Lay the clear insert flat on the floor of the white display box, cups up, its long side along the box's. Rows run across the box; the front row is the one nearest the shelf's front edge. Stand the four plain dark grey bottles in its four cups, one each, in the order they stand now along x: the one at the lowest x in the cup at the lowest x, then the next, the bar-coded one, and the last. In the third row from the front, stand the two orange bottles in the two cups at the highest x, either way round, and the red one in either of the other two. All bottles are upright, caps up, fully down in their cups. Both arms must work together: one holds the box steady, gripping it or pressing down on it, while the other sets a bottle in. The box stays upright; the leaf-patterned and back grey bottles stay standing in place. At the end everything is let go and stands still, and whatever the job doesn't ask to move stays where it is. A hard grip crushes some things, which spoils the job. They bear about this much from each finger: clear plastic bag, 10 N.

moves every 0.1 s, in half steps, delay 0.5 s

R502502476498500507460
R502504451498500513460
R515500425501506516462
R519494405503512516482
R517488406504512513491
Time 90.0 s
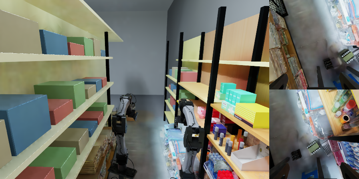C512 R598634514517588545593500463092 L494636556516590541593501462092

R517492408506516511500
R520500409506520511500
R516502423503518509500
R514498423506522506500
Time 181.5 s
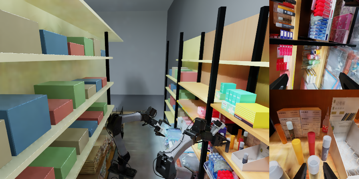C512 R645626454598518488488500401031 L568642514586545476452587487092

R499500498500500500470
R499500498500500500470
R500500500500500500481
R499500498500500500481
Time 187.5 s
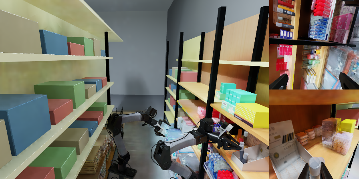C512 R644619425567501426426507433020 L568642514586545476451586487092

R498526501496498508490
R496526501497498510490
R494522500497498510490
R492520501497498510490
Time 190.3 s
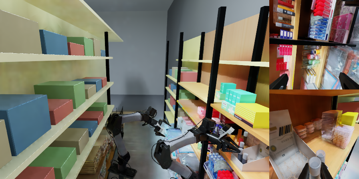C512 R643622424567511426425506434020 L568642514586545476451586487092

R508524506499496511490
R508524506499496511490
R508524506498496511490
R508524504498496511490
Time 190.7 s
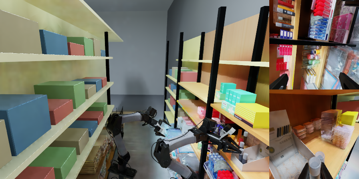C512 R644622423566512426425507434020 L568642514586545476451586487092

R508522506499496509490
R508520504499496509490
R508520504499496509490
R508520504499498509490
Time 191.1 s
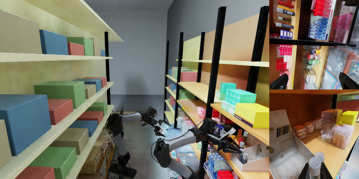C512 R644622423566512426425507434020 L568642514586545476451586487092

R506518504499498509490
R506518504499498509490
R506518504498498507490
R506518504498498507490
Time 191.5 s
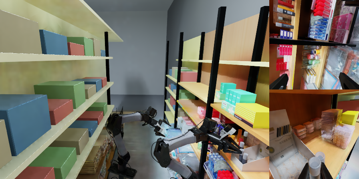C512 R644622423567512426425507434020 L568642514586545476451586487092

R506518504498498507490
R506518504498498507490
R506518504498498507490
R506518504498498507490
R506518504498498507490
R503512503497498503490
R501504504494498500490
R497500505493498498490
R495496504492498496490
R491490503493498492490
R488488502492498490490
R486486503492500490490
R486482503492500488490
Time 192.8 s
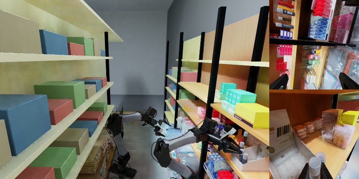C512 R644622423567511426426507433020 L568642514586545476451586487092

R485480501492502488490
R483478499491504486490
R481476500493504485490
R481474500495506485490
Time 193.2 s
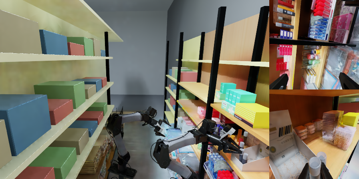C512 R644623423568508427427506432020 L568642514586545476451586487092

R484476497497506484490
R485476494499506485490
R487476492501506485490
R487476492502506487490
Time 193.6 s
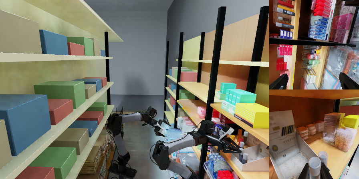C512 R644623424570505428428503430020 L568642514586545476451586487092

R489474493502506487490
R491474492502506487490
R491474492502506487490
R489474493502506487490
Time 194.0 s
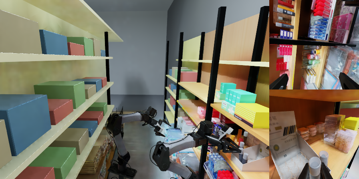C512 R645623425570503428428502430020 L568642514586545476451586487092

R490474495504504486490
R489474493504504486490
R489474491504506486490
R489474493504504486490
R490476495504504486490
R490478495502504489490
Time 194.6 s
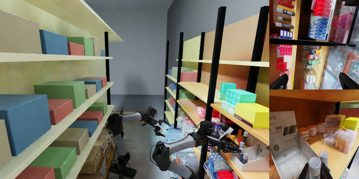C512 R645623425570503428428501430020 L568642514586545476451586487092

R490484495503504490490
R492488494502504493490
R492492496
R495496497
R497498499
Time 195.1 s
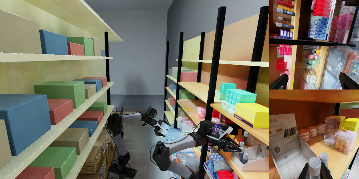C512 R645621425570501428428504431020 L568642514586545476451586487092

hold
hold
hold
R501508502499498503490
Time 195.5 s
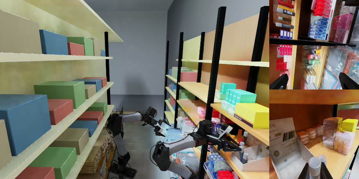C512 R644619424568499427427507432020 L568642514586545476451586487092

R503514501497498505490
R503520501496498508490
R507528502495498510490
R507534502496498512490
R508536504496498514490
R503528503496498514490
R501528502496498514490
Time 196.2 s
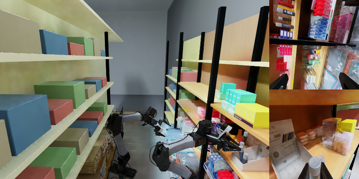C512 R643619424568499427427508432020 L568642514586545476451586487092

R496526501499500515490
R494524502499500515490
R492520501498500513490
R489514499500500513490
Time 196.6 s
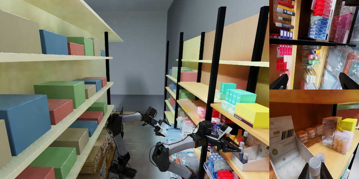C512 R643621424568500427427505432020 L568642514586545476451586487092

R492514503500500513490
R497514505500502513490
R501514508499502511490
R503514509499502511490
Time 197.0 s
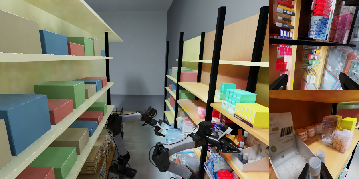C512 R643622424568501427427503432020 L568642514586545476451586487092

R506514511498502513490
R508510512499500511490
R506506506503500509490
R504506501504500507490
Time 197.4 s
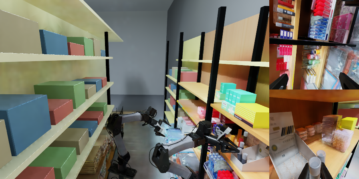C512 R642622425569503427427503431020 L568642514586545476451586487092

R504506499506500506490
R503510497506500506490
R506510498508498506490
R505510496508498506490
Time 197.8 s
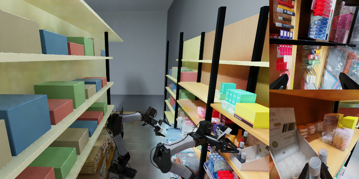C512 R643624426569505427427499431020 L568642514586545476451586487092

R505510496509498508490
R508510497507498508490
R509510497506498506490
R511510496506496506490
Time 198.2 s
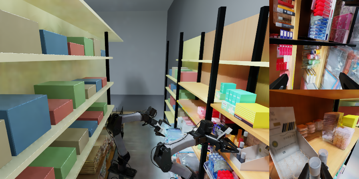C512 R643624426568507427427500432020 L568642514586545476451586487092

R513508494506498504490
R513506494506498504490
R513506496506498504490
R515506495506496504490
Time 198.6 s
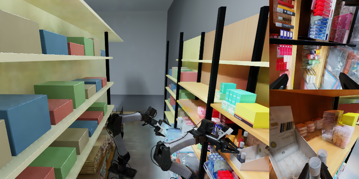C512 R643624425568510427427502432020 L568642514586545476451586487092

R514506497505496503490
R511506502505496503490
R510506505503496503490
R510504505503496503490
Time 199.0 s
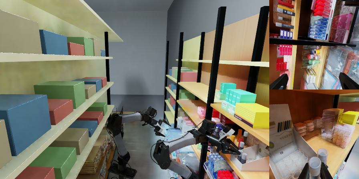C512 R643625423567512427426502433020 L568642514586545476451586487092

R510504505503496503490
R510504505503496503490
R508506504
R505506503
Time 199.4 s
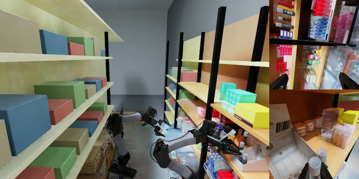C512 R644625423567512427426503433020 L568642514586545476451586487092

R503506501
R503504501
R503504501
R503504501
R501504502
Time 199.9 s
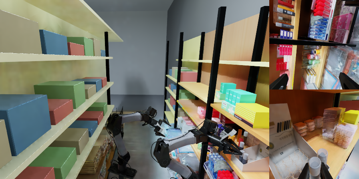C512 R645625423568513427427503432020 L568642514586545476451586487092

R501504502
R501504502
R501504502
R501504502
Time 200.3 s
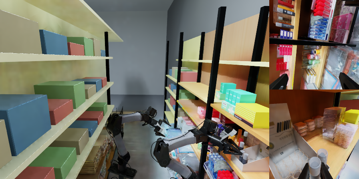C512 R645625423568514428427503432020 L568642514586545476451586487092

R501504502
R501504502501500502514
R500504500501500502509
R500504500501500502507
R497496497
R494490496498504494500
R494488496498504494500
R494488496498504494500
R494490494500504494500
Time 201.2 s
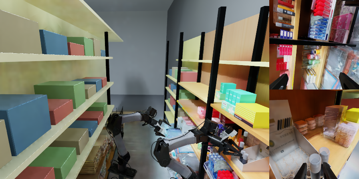C512 R646627424569516429428501431029 L568642514586545476451586487092

R494490494500504494500
R484492495499510496500
R472498497498514501500
R470498504499510503500
R469496508499508503500
R475492527501490504500
R484494548504474505500
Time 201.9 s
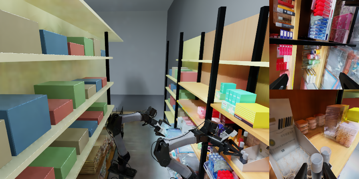C512 R645626423568515428427502431029 L568642514586545476451586487092

R495496546504468505500
R500500536504470505500
R506500532504470505500
R513498540501464504500
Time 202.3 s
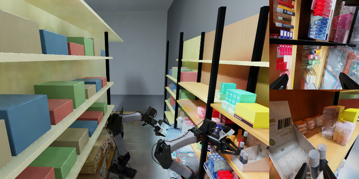C512 R643625426568514428427503432029 L568642514586545476451586487092

R523498556500452506500
R531498566500444506500
R538500576499440504500
R540500581497438505500
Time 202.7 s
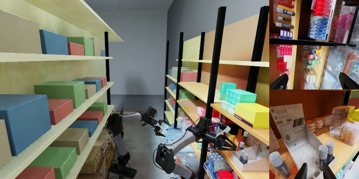C512 R642623432578515439437507422029 L568642514586545476451586487092

R540500581494438502500
R536502583492438501500
R527504567494452500500
R526504563493456498500
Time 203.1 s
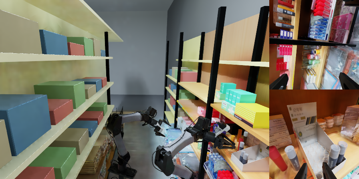C512 R645623439588517457455506411029 L568642514586545476451586487092

R526504557492460496500
R526506550492464496500
R526508540495470497500
R525508532497478499500
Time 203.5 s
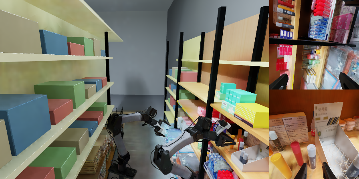C512 R649622447596517478477504403029 L568642514586545476451586487092

R523510524498484501500
R526514521499486503500
R526516514497490505500
R527516510499492504500
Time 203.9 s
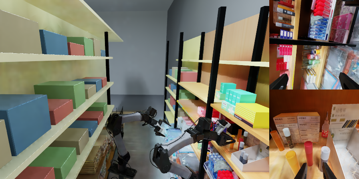C512 R651623452598516491491501400029 L568642514586545476451586487092

R525514511499492504500
R519508513499492503500
R513506513500492500500
R511502513500492500500
